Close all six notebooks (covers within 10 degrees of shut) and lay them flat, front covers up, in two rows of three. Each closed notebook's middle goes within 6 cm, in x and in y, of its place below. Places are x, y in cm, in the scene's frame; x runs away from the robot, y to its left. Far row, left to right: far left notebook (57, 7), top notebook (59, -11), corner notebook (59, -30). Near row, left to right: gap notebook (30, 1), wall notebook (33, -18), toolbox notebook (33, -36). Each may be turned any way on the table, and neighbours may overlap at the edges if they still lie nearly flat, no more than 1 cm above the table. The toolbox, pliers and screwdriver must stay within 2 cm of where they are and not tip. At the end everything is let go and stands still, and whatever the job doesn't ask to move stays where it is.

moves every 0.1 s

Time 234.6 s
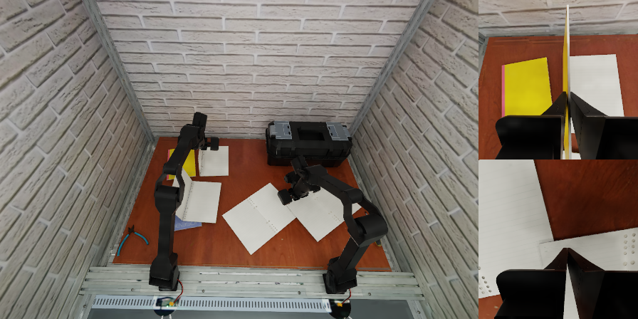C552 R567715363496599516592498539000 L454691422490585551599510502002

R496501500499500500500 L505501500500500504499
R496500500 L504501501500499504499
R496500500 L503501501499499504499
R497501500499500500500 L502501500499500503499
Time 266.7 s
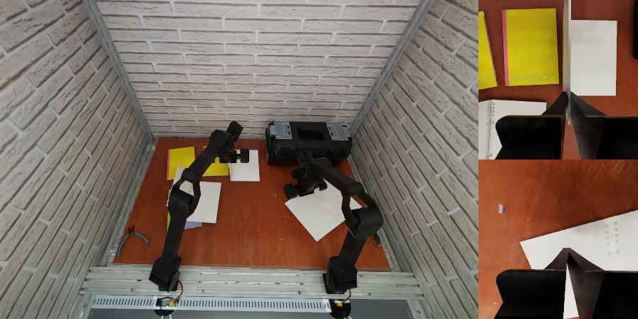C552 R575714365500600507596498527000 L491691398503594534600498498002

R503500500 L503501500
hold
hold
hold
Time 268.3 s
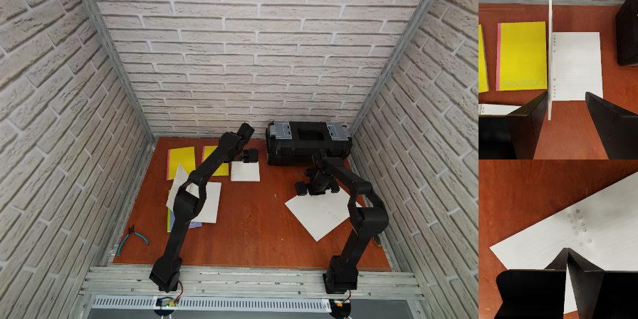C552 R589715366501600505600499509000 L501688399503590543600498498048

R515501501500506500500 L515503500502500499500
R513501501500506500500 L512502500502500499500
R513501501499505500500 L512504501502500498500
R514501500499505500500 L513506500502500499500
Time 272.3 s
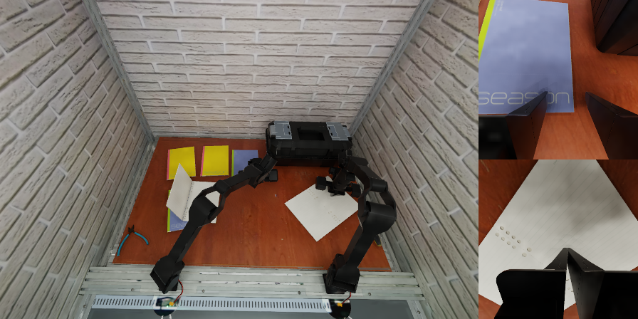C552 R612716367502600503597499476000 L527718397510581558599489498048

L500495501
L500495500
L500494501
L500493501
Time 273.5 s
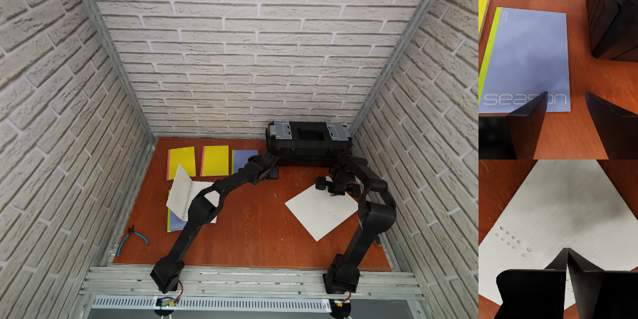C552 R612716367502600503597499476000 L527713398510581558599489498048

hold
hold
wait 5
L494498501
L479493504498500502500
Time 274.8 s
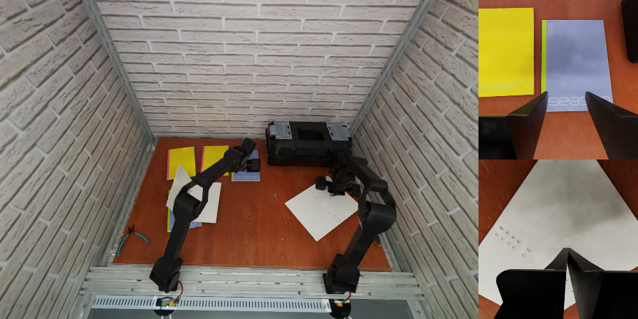C552 R612716367502600502597499476000 L500703400504588546600498497048

L405465482484503505500
L404464469483503503500
L411464458484503501500
L422466450485503498500
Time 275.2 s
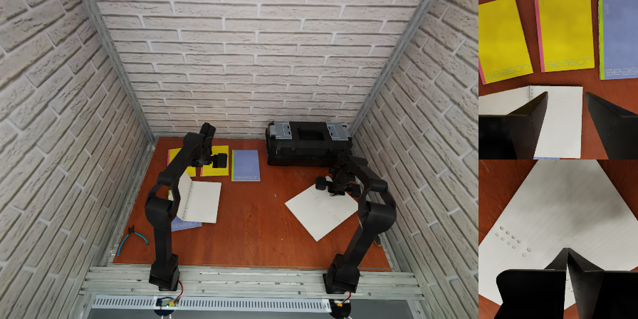C552 R612716367502600502597499476000 L467690390502596528600500494048

L434468446487503496500
L448471447489502494500
L463476452491502494500
L475482463494501495500
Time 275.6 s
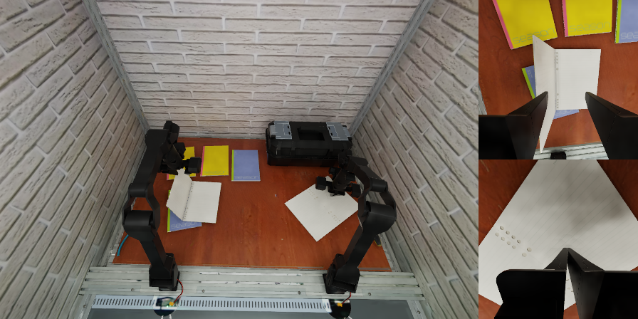C552 R612716367502600502597499476000 L443676369511599512599490491048

L486490477497501497500
L495497490
L499500497
hold
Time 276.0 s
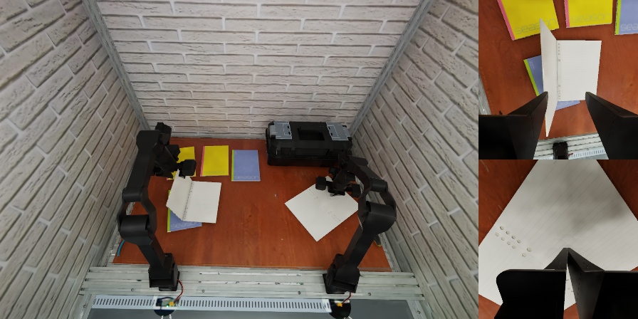C552 R612716367502600502597499476000 L441675365513599510599488491048

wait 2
L491506501498500498500
L476518501495500493500
L471521500495500491500
L483513500497501495500
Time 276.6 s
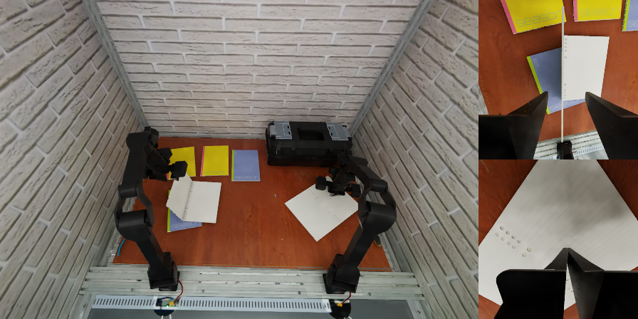C552 R612716367502600502597499476000 L433680365520598505598480492048

L496503500
hold
hold
hold
L500504501
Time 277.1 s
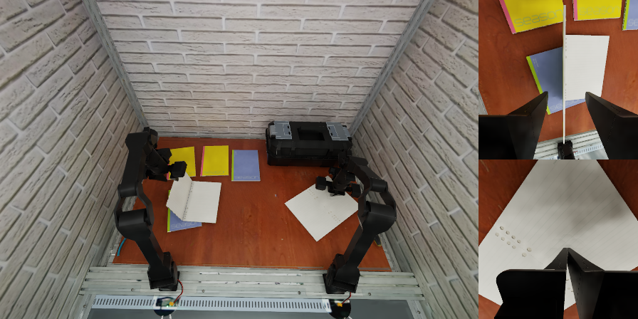C552 R612716367502600502597499476000 L433681365521598505597479491048

L501508501500499500500
L501509500
L501506499
L501505499
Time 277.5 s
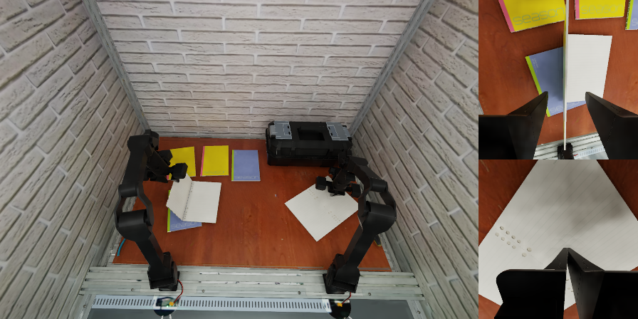C552 R612716367502600502597499476000 L433684365521598505597479492048

L501505500
L501506500
L502505500
L501505500
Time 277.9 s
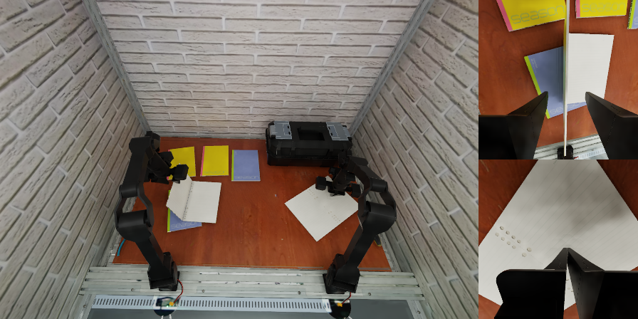C552 R612716367502600502597499476000 L433686365521598505597479492048

L501505500
L501504500
L501505500
L501504500
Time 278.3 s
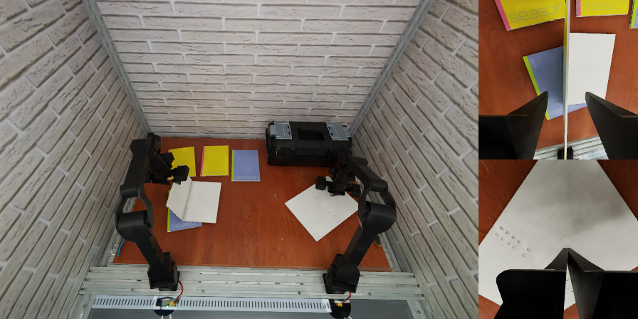C552 R612716367502600502597499476000 L434688365521598505597479492048

L501505500
L501504499
L500505500
L501504500
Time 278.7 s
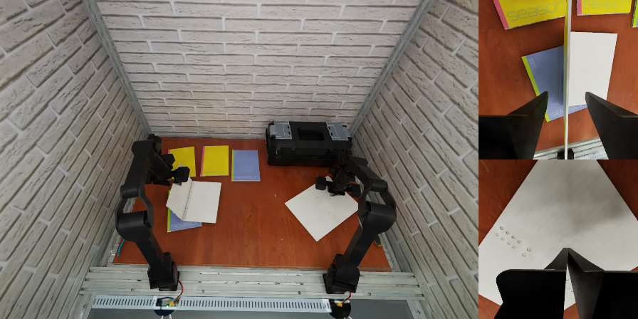C552 R612716367502600502597499476000 L434689365521598505597479492048

L501504500
hold
hold
hold
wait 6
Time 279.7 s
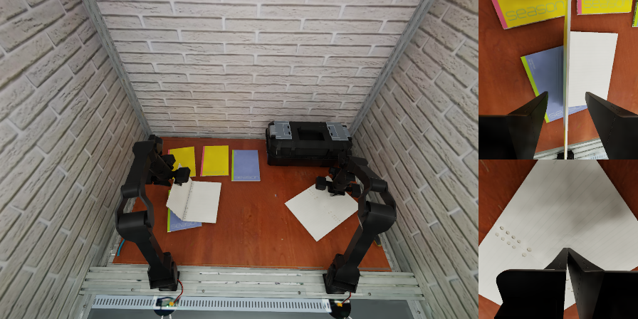C552 R612716367502600502597499476000 L434690365521598505597479492048

L499500500500499500460
L500500500500500500460
L500500499500500500468
L500500500500500500490
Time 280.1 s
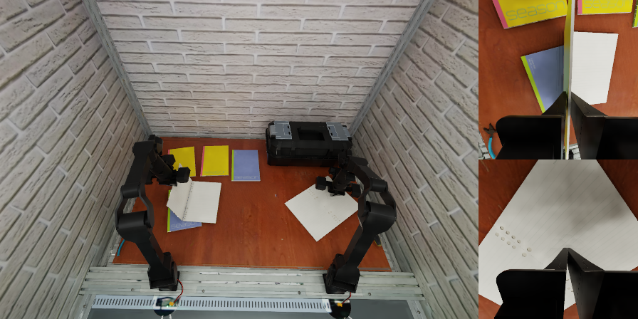C552 R612716367502600502597499476000 L434690365521598505598480492001

hold
hold
hold
L505499500500500505499
L511498500501500510499
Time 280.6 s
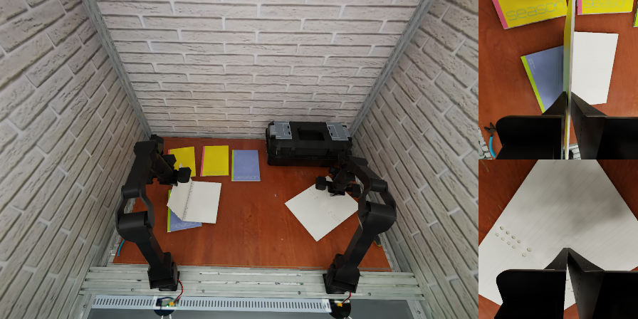C552 R612716367502600502597499476000 L435690365520598505598481492001

L512499499500499510499
L510499499500499509499
L509499499501499509499
L510500499501500510499
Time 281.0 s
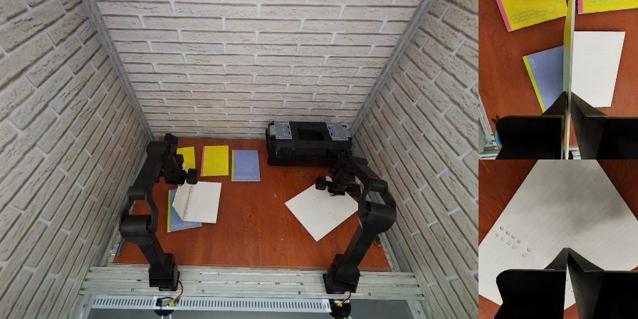C552 R612716367502600502597499476000 L440689364504600506600497492001

L507501499500500507499
L507500499500500506499
L506500499500499506499
L507500499500499507499
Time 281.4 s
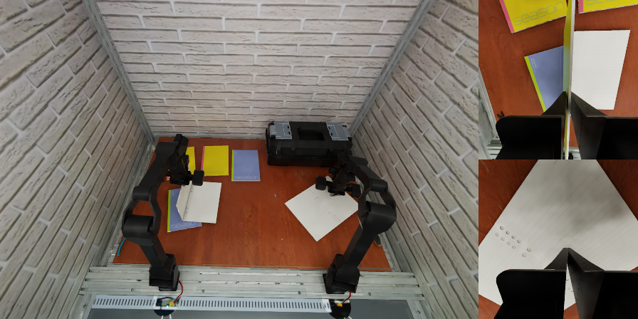C552 R612716367502600502597499476000 L443689364494600507599506492001

L506499499500500506499
L506499499500500505499
L504500500500500504499
L502494500
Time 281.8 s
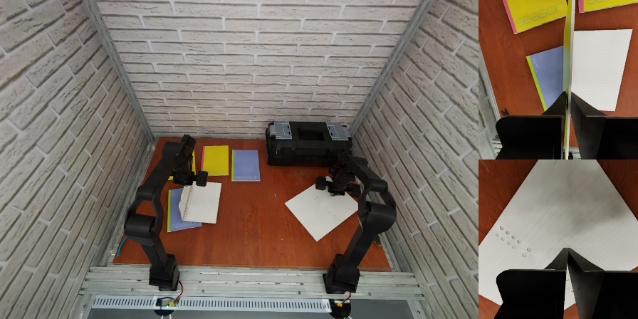C552 R612716367502600503597499476000 L445689364488599507599512492001

L500488500
L500485500
L500489499
L500496499
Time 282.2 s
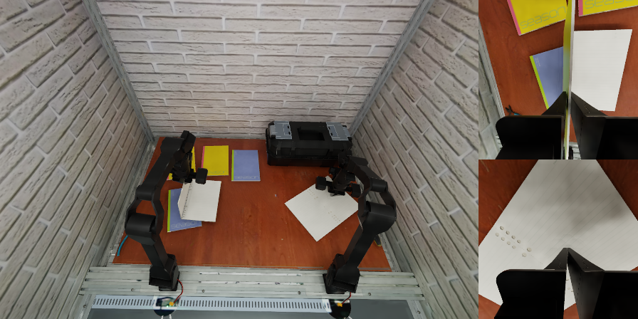C552 R612716367502600503597499476000 L445684364488599507599513492001

hold
hold
hold
L515501502
L550504504
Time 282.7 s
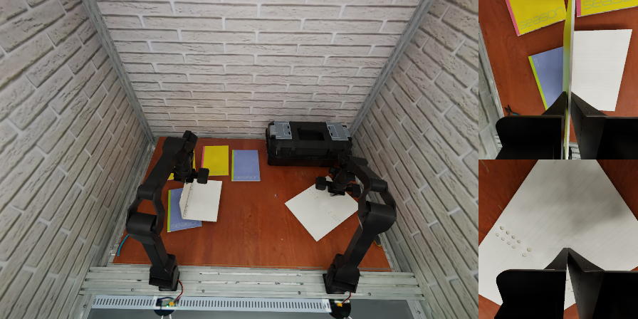C552 R612716367502600503597499476000 L446684364488599507599513492001

L578507501500501499499
L569506496
L533503496
L506501499
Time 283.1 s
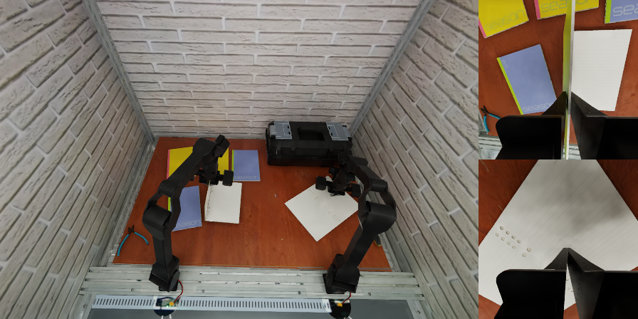C552 R612716367502600503597499476000 L470687363488599507599512491001

L498500500
hold
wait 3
R501501498 L499503500
R502501496500501500500 L500505500
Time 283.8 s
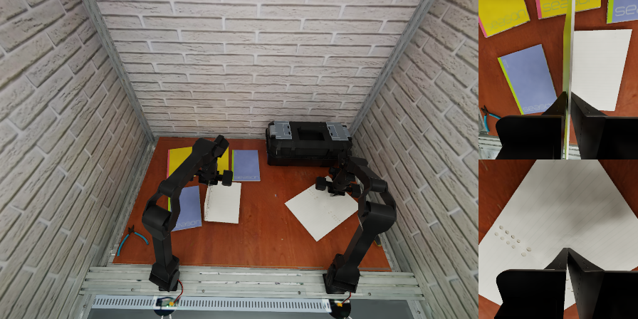C552 R612717366502600502597499475000 L470687363488599507599512492001

R503500495 L500506500
R503500496 L500505500
R503500497500501500500 L500506499
R502500497 L500504500
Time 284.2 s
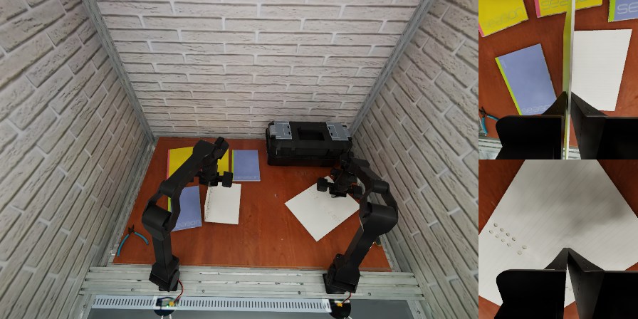C552 R613717365502600502597499474000 L470689363488599507599513492001

R501499498 L500504500
L500504500
L500505500
L502503500500500501499
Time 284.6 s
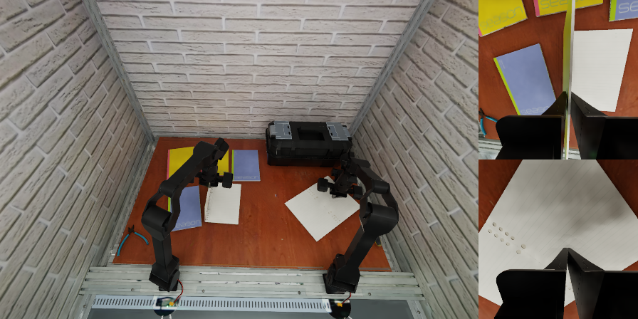C552 R613717364502600502596499474000 L470691363488599507599513491001

L503502499500500503499
L504502499501500504499
L504502500500500503499
L504502500500499503499
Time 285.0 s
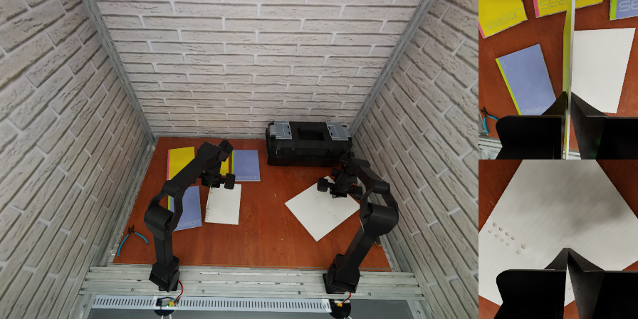C552 R613716364502600502596499474000 L472691363484598508598517491001

L503502500500499503499
L501501500
hold
hold
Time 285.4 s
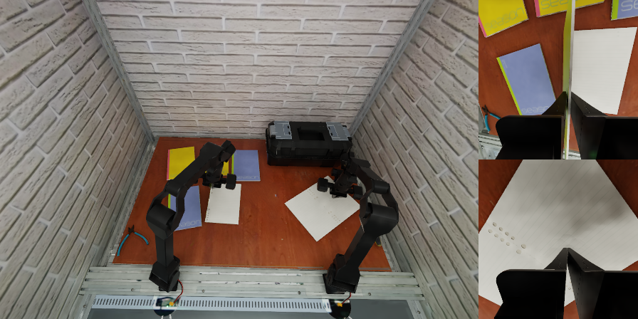C552 R613716364502600502596499474000 L472691363482598508598519492001

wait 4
L500501499500500500540
L501501500500500500540
L505499500500500500538
L511496501500500500516
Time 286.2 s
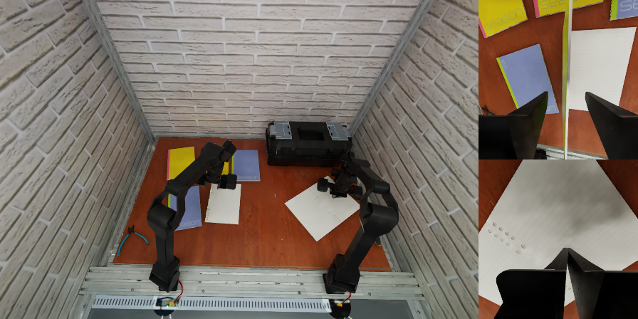C552 R613716364502600502596499474000 L473691363481598508598519492048

L515495501
L514495501
L509496500
L508501499500500498500
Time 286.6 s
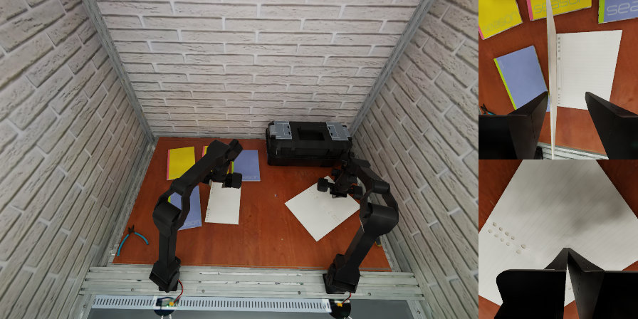C552 R613716364502600502596499474000 L478689363481598508598519492047

L512505499500500497500
L515506499499500496500
L515506498499500496500
L514505499500501496500
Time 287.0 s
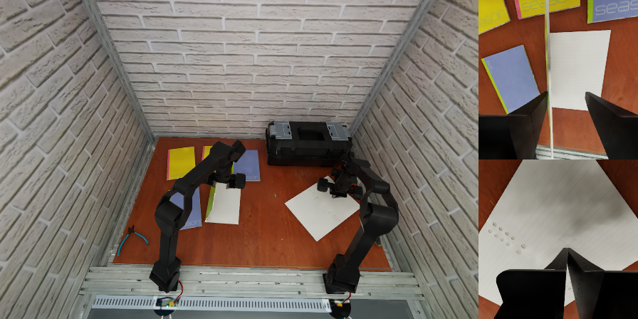C552 R613716364502600502596499474000 L483691363486599507599514492047

L513506499500500497500
L513508498499500496500
L513509499499500496500
L514510498499501496500
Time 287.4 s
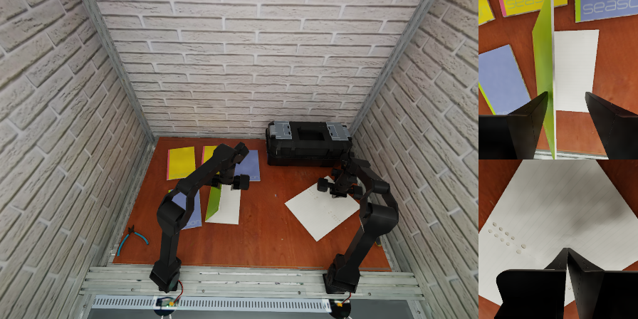C552 R613716364502600502596499474000 L488694363491599507599509491047

L510507498500500497500
L509508498500500497500
L510509499500500496500
L511511498499500496500
